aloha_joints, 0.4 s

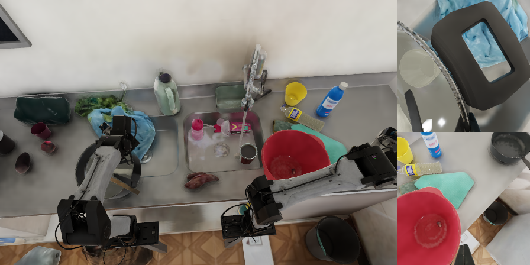R joints -82 80 102 -77 -24 -30, 110 -530 348, 47 -46 -76, -70 -71 0, 0. L joints -5 78 59 -47 -15 -46, 319 244 152, 43 22 -88, 65 -74 14, 5. Camera -129 -40 988, 51 -2 -86, -7 -100 -2
[-0.093, 1.356, 1.033, -0.812, -0.259, -0.797, 0.05, -1.435, 1.403, 1.775, -1.345, -0.412, -0.529, 0.00]

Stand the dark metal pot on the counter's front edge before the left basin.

[-0.106, 1.433, 0.964, -0.882, -0.289, -0.815, 0.00, -1.435, 1.403, 1.775, -1.345, -0.412, -0.529, 0.00]
